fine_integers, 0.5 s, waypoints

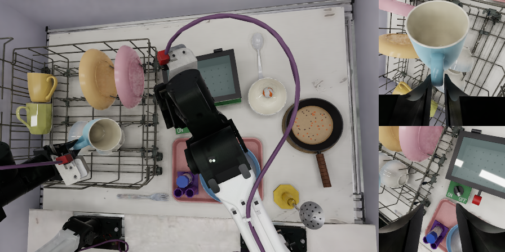R 388 -63 313, 51 55 -66, 42 -83 -36, 46. L 290 189 316, 48 -43 -77, -88 -25 -40, 14. Camera 288 -206 876, 8 19 -98, 0 -98 -19
38837,-6343,31296,-24422,-3912,-8865,4579,29041,18863,31591,22275,-19085,10665,1398

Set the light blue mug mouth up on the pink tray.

34778,-1239,31142,-23423,-4739,-8255,4574,30279,14211,30656,19422,-20218,11139,0
